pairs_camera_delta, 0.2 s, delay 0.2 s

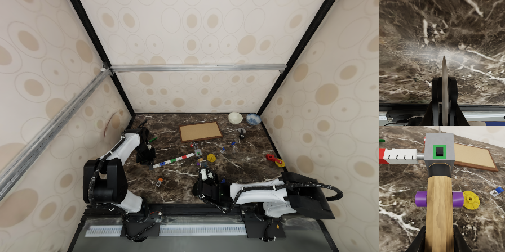R 82 253 698, -17 -32 93, 96 -28 8, 28. L -223 220 724, 15 75 65, 96 -28 9, 20. Camera 799, 0 -63 -77

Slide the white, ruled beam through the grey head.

R: position x=+0 y=+0 z=+0 rotation rx=+0.1 ry=+0.0 rz=+0.0 grip=-28 | L: position x=+9 y=-2 z=+1 rotation rx=+0.0 ry=-0.2 rz=-0.4 grip=-20
